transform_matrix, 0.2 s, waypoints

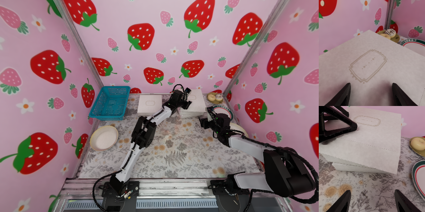R 399 -235 120, 86 17 -47, 23 -97 7, 67. L 544 -134 146, 60 -70 -39, -76 -65 0, 64. Camera -51 89 798, 64 -1 -77, -1 -100 0
right matrix: 0.448 0.229 0.864 0.399 0.166 -0.971 0.171 -0.235 0.878 0.067 -0.473 0.120; gripper: 0.067
left matrix: 0.248 -0.759 0.602 0.544 -0.295 -0.651 -0.699 -0.134 0.923 -0.004 -0.386 0.146; gripper: 0.064

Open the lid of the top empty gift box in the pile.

right matrix: 0.223 0.331 0.917 0.403 0.288 -0.921 0.262 -0.226 0.931 0.206 -0.300 0.130; gripper: 0.057
left matrix: 0.270 -0.759 0.592 0.542 -0.312 -0.651 -0.692 -0.134 0.911 0.003 -0.412 0.136
